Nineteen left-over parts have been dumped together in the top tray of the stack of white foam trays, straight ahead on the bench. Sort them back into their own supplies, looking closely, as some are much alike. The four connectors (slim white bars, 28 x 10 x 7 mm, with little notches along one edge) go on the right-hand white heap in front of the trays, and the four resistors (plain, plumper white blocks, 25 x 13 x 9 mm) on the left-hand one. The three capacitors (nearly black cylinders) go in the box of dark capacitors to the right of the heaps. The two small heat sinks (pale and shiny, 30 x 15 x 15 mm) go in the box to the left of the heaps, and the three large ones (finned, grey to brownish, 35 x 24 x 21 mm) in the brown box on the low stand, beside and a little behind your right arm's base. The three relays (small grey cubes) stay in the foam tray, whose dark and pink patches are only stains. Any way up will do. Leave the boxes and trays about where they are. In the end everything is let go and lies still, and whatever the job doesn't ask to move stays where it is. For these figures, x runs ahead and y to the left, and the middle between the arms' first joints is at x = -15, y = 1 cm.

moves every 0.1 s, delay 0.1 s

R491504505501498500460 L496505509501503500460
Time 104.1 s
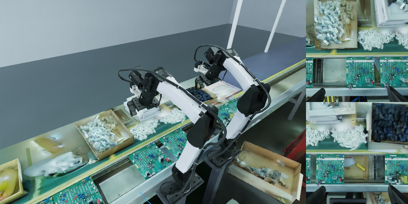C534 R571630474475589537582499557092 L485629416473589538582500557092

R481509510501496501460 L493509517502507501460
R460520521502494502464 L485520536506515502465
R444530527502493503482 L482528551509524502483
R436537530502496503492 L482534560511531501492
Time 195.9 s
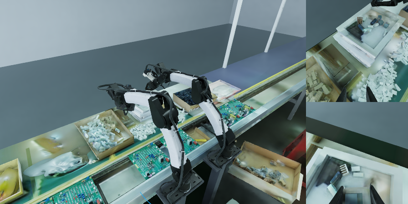C534 R494663530440568542556497583036 L464660469511567574599500485027

R552486478494499492500
R545494480494499493500
R537501482495499495500
R523504487496498497500
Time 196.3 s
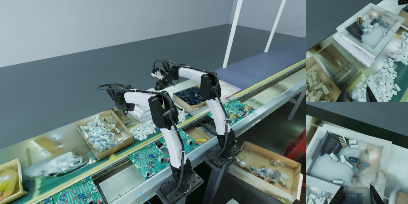C534 R511660522448577538557497582036 L464660469511567574599500485027

R515505490497498499500
R506501496
R502498498
R499494501501499503500
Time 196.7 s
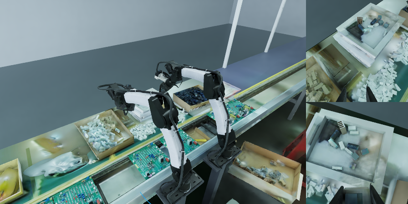C534 R515663519451580535556498583036 L464660469511567574599500485027

R498493501501499503500
R498492502501499503500
R498492502501499503500
R498492502501500503500
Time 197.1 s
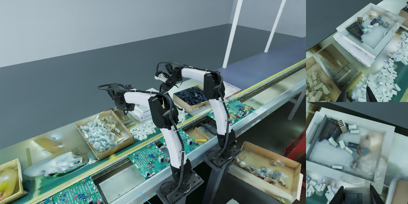C534 R515663519451580534556499583036 L464660469511567574599500485027

R498493502
R499495501
R499497501
hold
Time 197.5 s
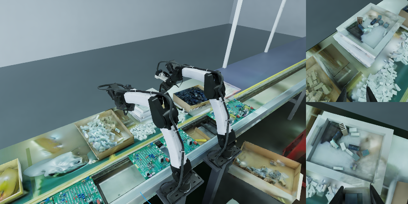C534 R515662519449578535555499583036 L464660469511567574599500485027

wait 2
R508494501
R516489500500503500500
R537487499500506500500
R554488496500509500500
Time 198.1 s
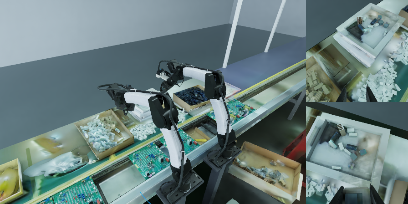C534 R519658520449578537558499582036 L464660469511567574599500485027

R569496494499512499500
R575504494498514499500
R578511493497515498500
R580513492496516497500
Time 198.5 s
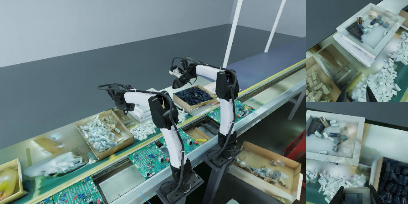C534 R545654519456577546571499570036 L464660469511567574599500485027

R581513491495517497500
R581513490495518497500
R581514486494519496500
R581517482493520496500
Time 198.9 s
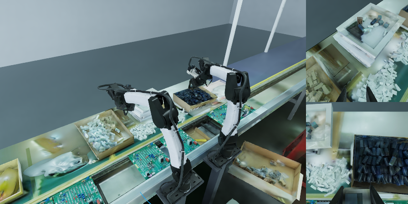C534 R574654518468578554585499552036 L464660469511567574599500485027

R581518480492521496500
R583519478492522496500
R582520476491523497500
R582521473491523497500
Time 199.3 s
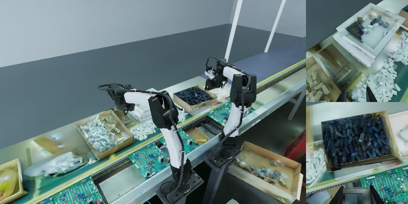C534 R602655513484581557596500527036 L464660469511567574599500485027

R580521470490523497500
R579520467490524498500
R577520464490524499500
R576520462490525499500
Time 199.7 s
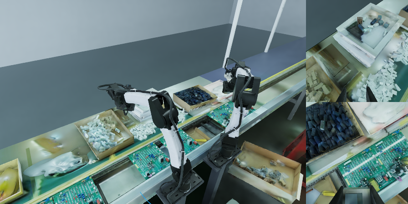C534 R631657504501584555600500498036 L464660469511567574599500485027

R573524459489525500500
R572528458489524501500
R570538457489524503500
R567547456488523504500
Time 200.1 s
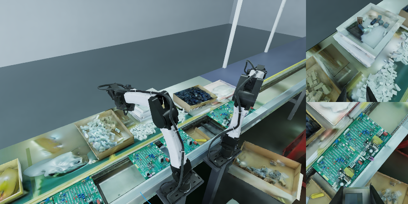C534 R656660491516586548595500468036 L464660469511567574599500485027

R561557456489522505500
R555565454489521505500
R544577453489519507500
R537583452489518508500
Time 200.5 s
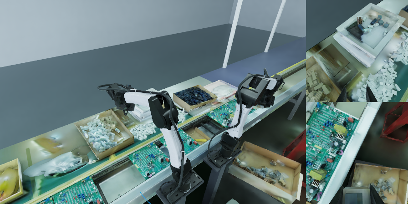C534 R678673478527588540584498446036 L464660469511567574599500485027

R526589452490516509500
R519592453490515509500
R511596455491514510500
R507598457491513510500
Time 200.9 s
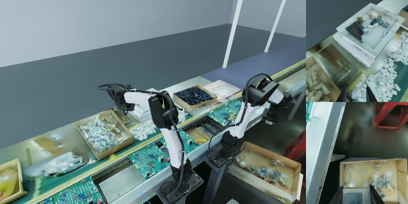C534 R691696465531590532574498433036 L464660469511567574599500485027

R502600460492512510500
R499600463492510510500
R495599467493509510500
R492597471494507509500
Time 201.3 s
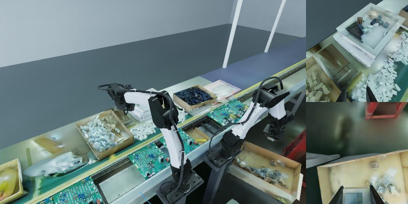C534 R698724456532591526566499425036 L464660469511567574599500485027

R487593476494506508500
R485588479495505508500
R486574485495503507500
R491561488496503505500
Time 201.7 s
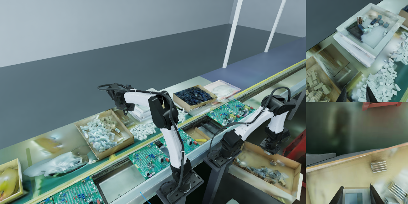C534 R696750451529593523563500422036 L464660469511567574599500485027

R494545492497502503500
R493537493497502503500
R490530492496502504500
R489525492496502504500
